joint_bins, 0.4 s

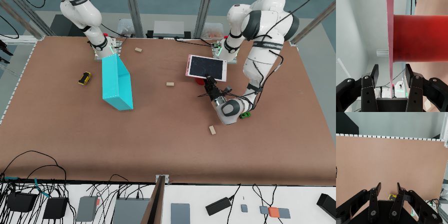R joints -20 -11 -30 -124 -5 115 40, 309 -921 301, 0 0 -100, -100 -2 0, 55. L joints -10 48 0 -98 -38 61 -111, 319 288 153, -93 -36 0, 0 0 -100, 50. Camera 840 28 931, -32 0 -95, -2 100 1

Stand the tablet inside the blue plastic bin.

128 128 128 128 128 128 128 156 128 128 128 128 128 128 128 145
